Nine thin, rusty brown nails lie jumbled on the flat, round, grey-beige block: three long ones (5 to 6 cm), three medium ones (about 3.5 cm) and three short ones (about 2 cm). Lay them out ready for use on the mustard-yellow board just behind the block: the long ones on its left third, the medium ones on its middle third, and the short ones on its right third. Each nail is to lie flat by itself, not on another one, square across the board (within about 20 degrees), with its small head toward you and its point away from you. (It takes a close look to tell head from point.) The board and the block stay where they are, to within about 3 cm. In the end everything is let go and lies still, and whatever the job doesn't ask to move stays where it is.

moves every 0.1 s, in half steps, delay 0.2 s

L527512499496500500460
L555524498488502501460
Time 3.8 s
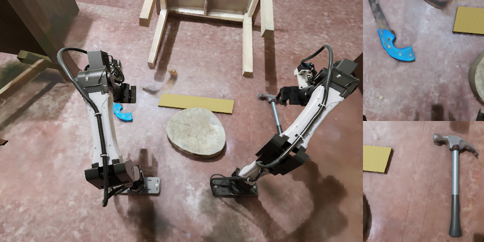C560 R612651365500588548600500500092 L449652365502588547600498498092

L560526498488500501460
L558528497488496501464
L561534496488494503475
L571536498488494503492
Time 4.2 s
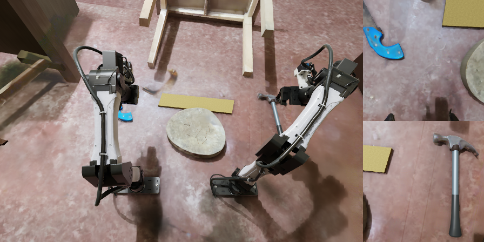C560 R612651365500588548600500500092 L461656365504591540600498493022

L546526500492492503500
L545524502493490501500
L554526502493492501500
L571532503490494502500
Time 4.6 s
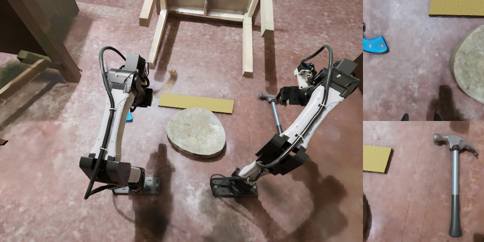C560 R612651365500588548600500500092 L469661364503594535600500493019

L550526505495494502500
L550526505495492502500
L558526502495494502500
L574532502490496502500
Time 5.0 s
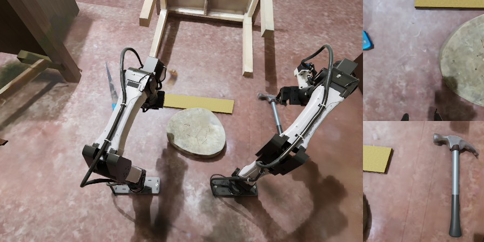C560 R612651365500588548600500500092 L480666364502596529600500492019

L553524504493494501500
L552520506496494500500
L561518505498494499500
L578522506496496500500
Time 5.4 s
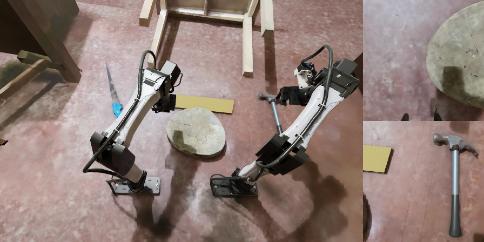C560 R612651365500588548600500500092 L489672363500598522600502491019

L560514509
L561508511499496497500
L567506512500496496500
L585514511497498497500
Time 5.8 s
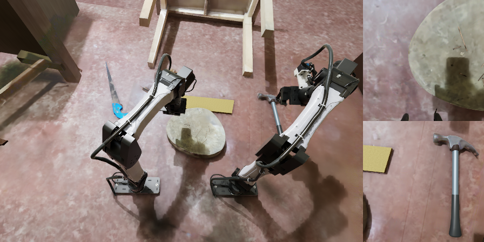C560 R612651365500588548600500500092 L499678362498599516600503491019

L564510509
L566510505495498496500
L572508505494498493500
L575512503492500494500
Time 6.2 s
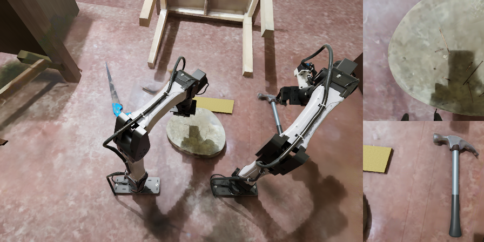C560 R612651365500588548600500500092 L509682363496599512599505490019

L570516500489500495500
L562510499490500493500
L555504500492500492500
L547500497494500493500
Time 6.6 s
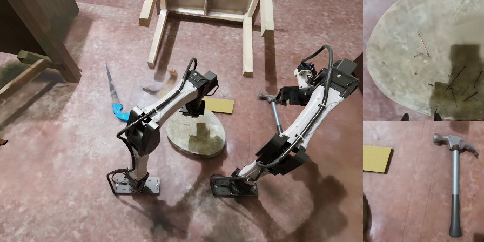C560 R612651365500588548600500500092 L519686364496600507599505489019

L542498499494500493500
L538498499494502493500
L535498500494502493500
L534498497493502495500
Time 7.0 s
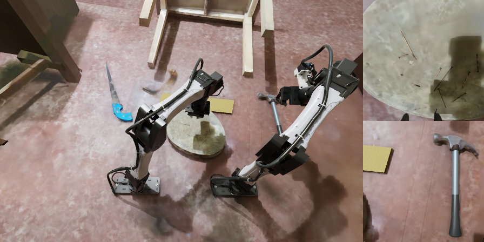C560 R612651365500588548600500500092 L523688364496600503599504489019

L534498497493502495500
L536498498494502493500
L529496498496500494500
L523494497498500495500
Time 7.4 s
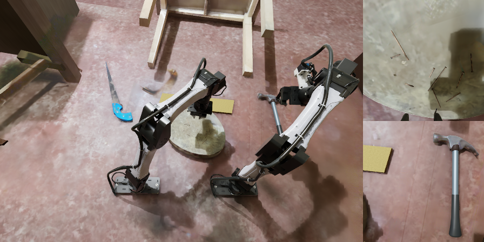C560 R612651365500588548600500500092 L526689364496600500599504488019

L519492497499500493500
L518492499501500494500
L516492498
L516492498
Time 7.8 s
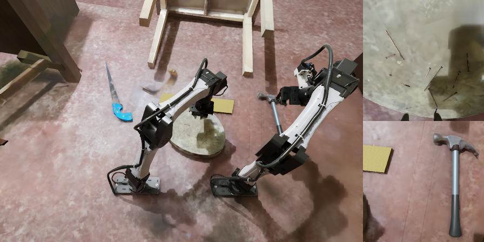C560 R612651365500588548600500500092 L527689363496600498599504488019

L513494499
L509496500
L504500500
hold
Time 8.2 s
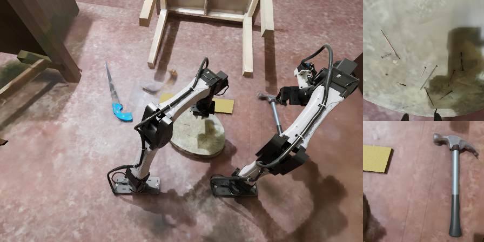C560 R612651365500588548600500500092 L528688363498600499599502488019

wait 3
L496504498500516500500
L493510495500532500500
L490516489499548502500
L483520484499556502500
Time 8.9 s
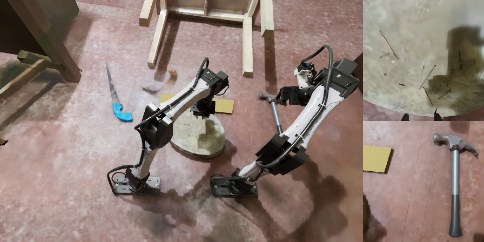C560 R612651365500588548600500500092 L529689363499600499599501484018

L479516482500558500500
L476508481501560498500
L477500479502560496500
L476500481502562496500
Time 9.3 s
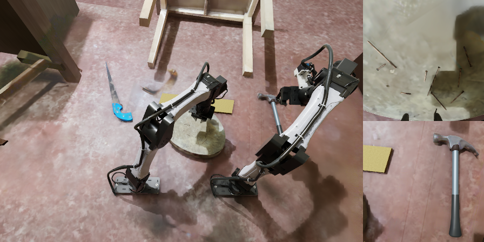C560 R612651365500588548600500500092 L527695362496600497592502460018

L478504481502562496500
L478506481501562498500
L478506481501562498500
L479504482502562496500
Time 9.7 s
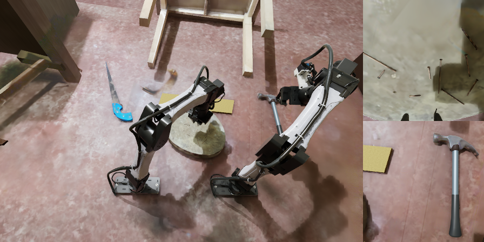C560 R612651365500588548600500500092 L525697360496600497577501436018

L479502482502562496500
L479502482503562497500
L481502483503562497500
L481502483502562496500
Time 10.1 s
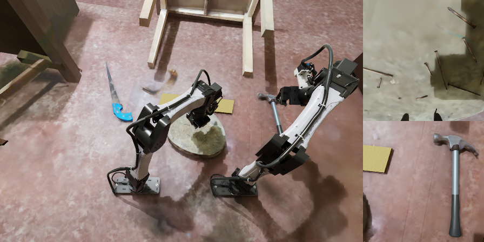C560 R612651365500588548600500500092 L523700358496600497557499418018

L480502485502562496500
L480502485502562496500
L480502485502562496500
L482502486502562496500
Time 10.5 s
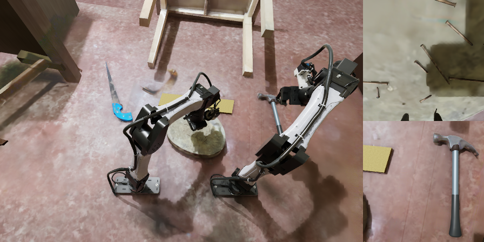C560 R612651365500588548600500500092 L521703356496600497528498404018

L482502486502562496500
L482502486502560496500
L482500486501560498500
L484500486502562496500
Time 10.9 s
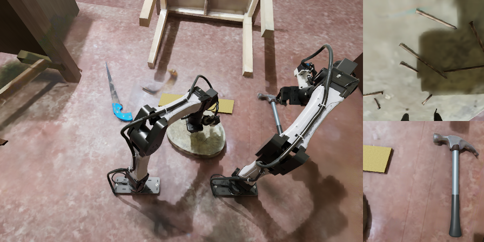C560 R612651365500588548600500500092 L520705355496600497504497400018

L483500488502562496500
L483500488502562496500
L483500488502562496500
L483500488502560496500
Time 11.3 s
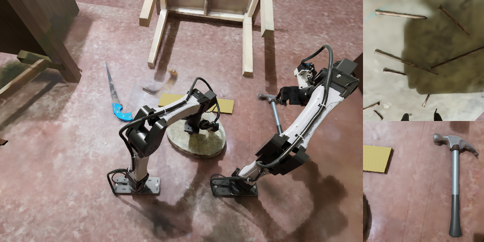C560 R612651365500588548600500500092 L519706354496600497476496403018

L485496489502544496500
L488494493503528497500
L490492493503516497500
L490492493503510499500
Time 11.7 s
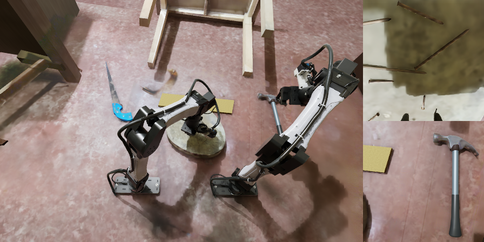C560 R612651365500588548600500500092 L518707354496600497455496411018

L490492493501508498500
L490492493503506499500
L492494494
L495496498
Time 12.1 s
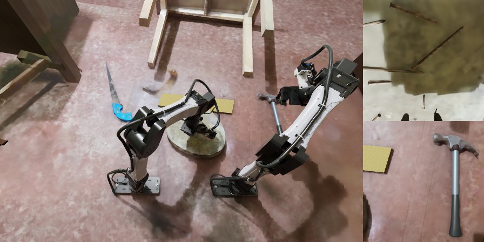C560 R612651365500588548600500500092 L518707353497600497452496412018

L496500500
hold
hold
hold
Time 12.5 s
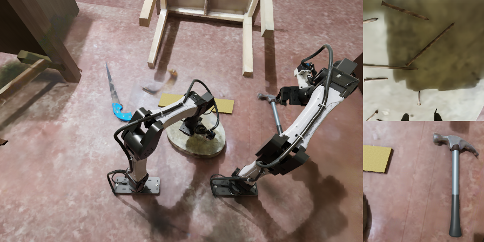C560 R612651365500588548600500500092 L517706352497600498451497413018

hold
L499510502
L501518503501502498500
L500520500
L498516499
L498514499
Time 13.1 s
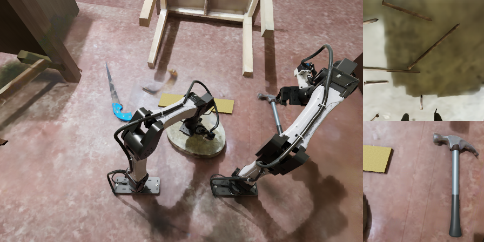C560 R612651365500588548600500500092 L517709353498600499450498413018

L498514499
L498516499
L498514499
L498512499
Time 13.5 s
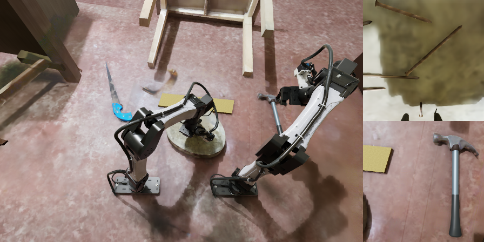C560 R612651365500588548600500500092 L517710353498600499450499413018

L498512499
L498514499
L498514499
L498516499
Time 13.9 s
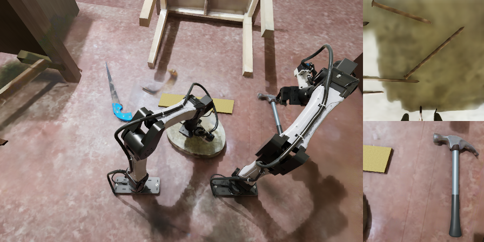C560 R612651365500588548600500500092 L517711353499600500450499413018

L498512499
L498512499
L498510499
L498510499
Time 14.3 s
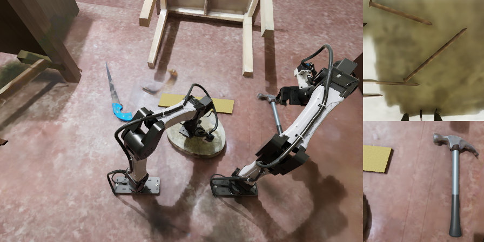C560 R612651365500588548600500500092 L517712353499600500450499414018

L498510499
L498510499
L498510499
L498510499
L498510499
L499508497
L501504498
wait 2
L500504500
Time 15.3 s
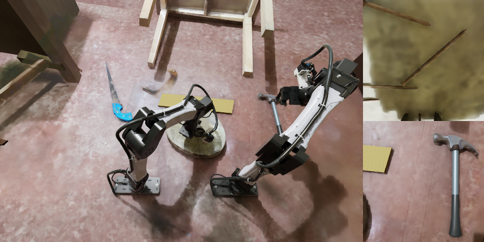C560 R612651365500588548600500500092 L517713353498600499450498414018

L500506500
L500506500
L501506498
L501506498
L501506498
L501506498
L501506498
L500506500
L500506500
L501506498
L501506498
L501506498
L501506498
L501506498
L500506500497500501481
L500506500497500501481
L497506492495500502495
L497506492
L495506491
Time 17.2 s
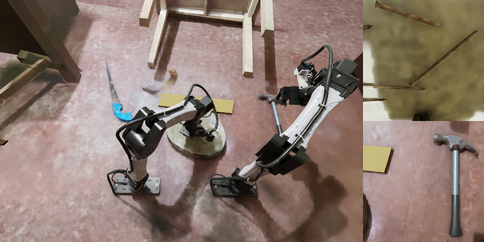C560 R612651365500588548600500500092 L518713354499600501450500414001

L495506491
L496492489495500502499
L496480489495500502499
L499460493
L503440497
L514444508502500495499
L519456513506500492499
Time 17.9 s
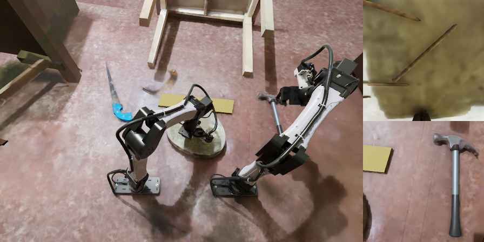C560 R612651365500588548600500500092 L515711351494600496450494414001

L514470508505500493499
L512472507503500493499
L510472507503500493499
L512472507503500493499
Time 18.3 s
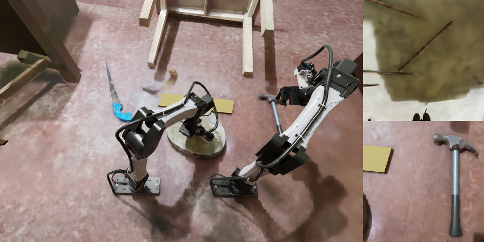C560 R612651365500588548600500500092 L516709352495600497450495414001

L511476505505500493499
L507482503
L502486501
L501486503
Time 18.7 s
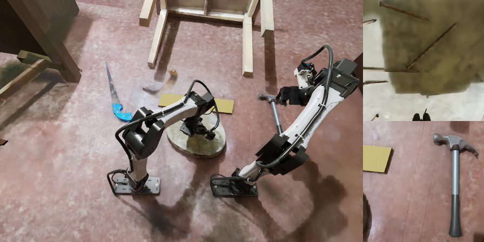C560 R612651365500588548600500500092 L517707353497600498450496414001

L502488501
L502494501
hold
hold
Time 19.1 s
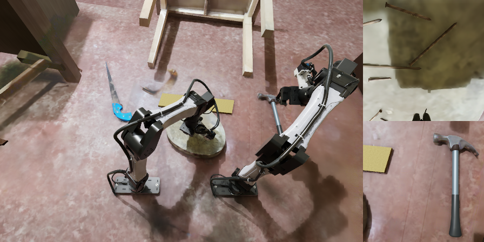C560 R612651365500588548600500500092 L518705353498600499450498414001

hold
L508500512502484501499
L517500527505468498499
L529504543508454497499
L531514549509446500499
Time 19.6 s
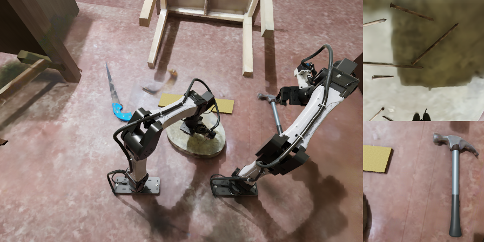C560 R612651365500588548600500500092 L520703355501600502456502410001

L534524557508442501499
L533524563510440502499
L534524567511440500499
L532524567512440499499
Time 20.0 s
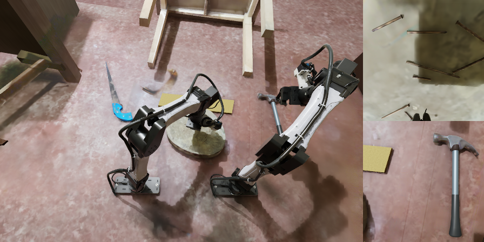C560 R612651365500588548600500500092 L526703362503600506478507403001

L532524567512440497499
L531524568512440497499
L530524570512440497499
L530526570512440497499
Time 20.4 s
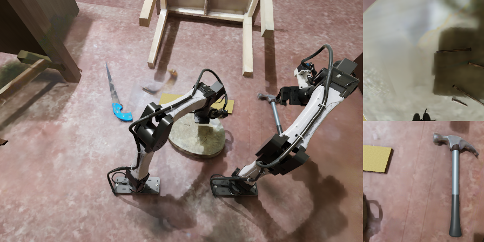C560 R612651365500588548600500500092 L533703371506599514505513401001

L528528569511438494499
L528528571512438492499
L528528571510438491499
L529528574510440491499
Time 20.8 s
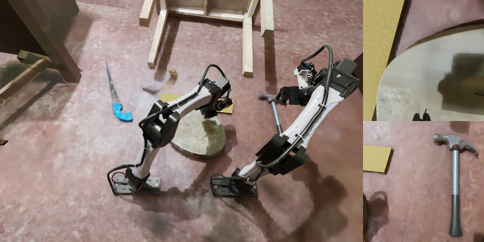C560 R612651365500588548600500500092 L540703380508597521533517407001

L527530573511440490499
L523532571509440489499
L521536571507438488499
L519538570508438486499
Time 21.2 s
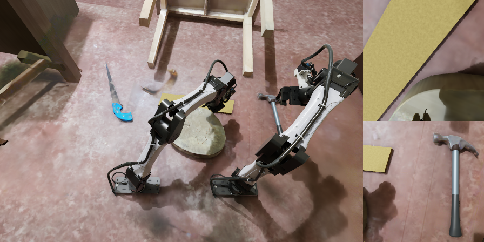C560 R612651365500588548600500500092 L548703390511595529557518420001

L512550562506440487499
L508558556503440488499
L504566550502440486499
L499572541502440486499
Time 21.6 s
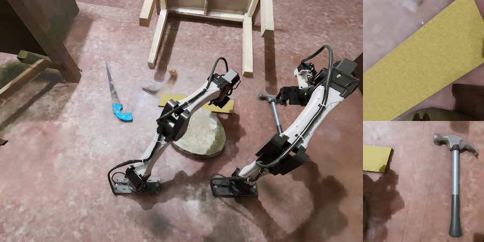C560 R612651365500588548600500500092 L554705398513593535578513439001

L491574531499440487499
L482578521495442491499
L475582511492456499499
L474586508491458500499
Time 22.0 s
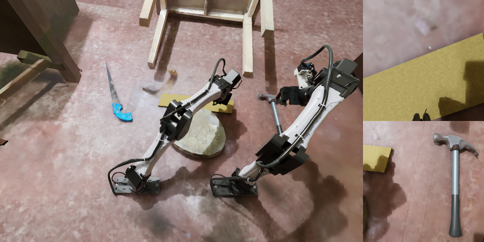C560 R612651365500588548600500500092 L558707403516590541592502461001

L473584506491462500499
L473582506491462500499
L472576505492470503499
L473574506493474506499
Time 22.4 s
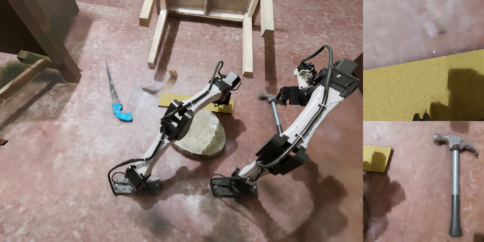C560 R612651365500588548600500500092 L558711403515590541597494476001

L472576505495478507499
L473576506495478507499
L469572502493482510499
L472558505495486511499
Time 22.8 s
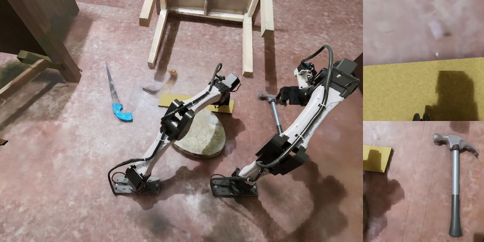C560 R612651365500588548600500500092 L558715403515590541598490485001

L472556505496490514499
L473556506496492514499
L473556506496492514499
L473556506496492514499
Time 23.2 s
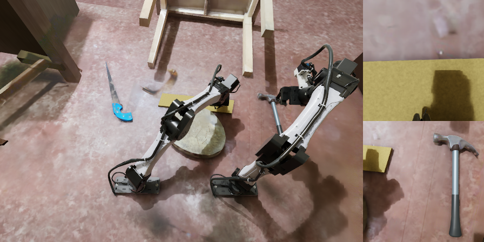C560 R612651365500588548600500500092 L558715403515590541599489488001

L476550505497494512499
L481532503499496508499
L491514500
L497504501
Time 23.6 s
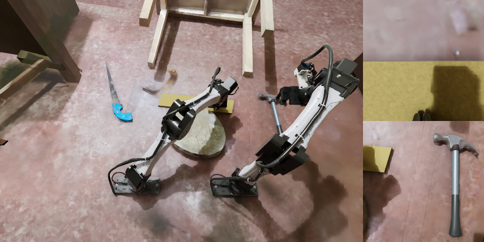C560 R612651365500588548600500500092 L555721404509591539599494491001

L496504498
L496504498
L496504498
L497504497
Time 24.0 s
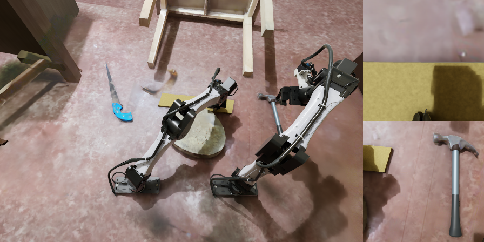C560 R612651365500588548600500500092 L555721404509591540599494491001

L497504497
L497504497
L496504498
L497504497
L497504497
L496504498499500502517
L497504497499500502517
L497504497499500502512
L495504496
L495504496
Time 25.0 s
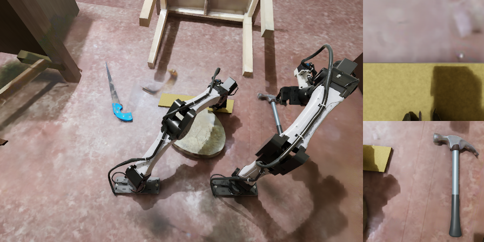C560 R612651365500588548600500500092 L555721404510591541599493491016

L495504496
L496492498499506506500
L498480499499510508500
L501462503502518510500
L514444513506524507500
L521436516508534506500
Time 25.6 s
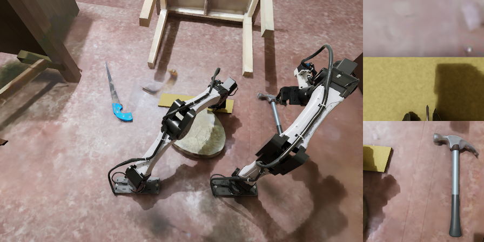C560 R612651365500588548600500500092 L552721402505593538599499489016

L525432518511540505500
L518434508509546509500
L515438500508552512500
L511436490505556513500
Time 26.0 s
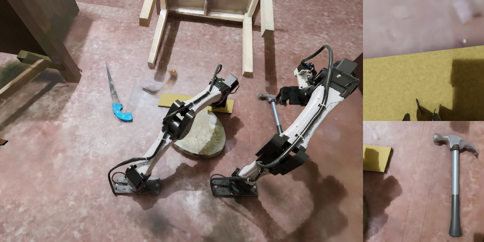C560 R612651365500588548600500500092 L552716402503593536595508471016

L511428481506558511500
L510418472505560509500
L507412459503560508500
L508408453502562505500
